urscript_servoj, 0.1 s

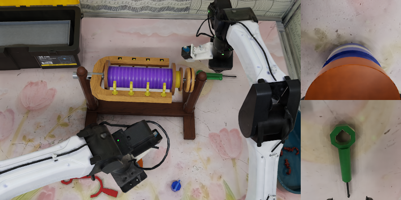R joints 7 136 127 -75 10 -77, 488 -266 77, 11 -15 -98, 99 -11 13, 30. L joints -62 94 67 -52 -3 -5, 167 18 84, 10 -15 -98, -83 -56 0, 78. Camera -3 -11 843, 43 -4 -90, -1 -100 4
servoj([0.1242, 2.3697, 2.2149, -1.3048, 0.1677, -1.3394]) # right
rq_move(168) # right
servoj([-1.0792, 1.6372, 1.1705, -0.9141, -0.0572, -0.0800]) # left
rq_move(29) # left

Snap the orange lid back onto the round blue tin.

servoj([0.1392, 2.4563, 2.3145, -1.3765, 0.2029, -1.3816]) # right
rq_move(167) # right
servoj([-1.0799, 1.6319, 1.1701, -0.9111, -0.0628, -0.0807]) # left
rq_move(148) # left
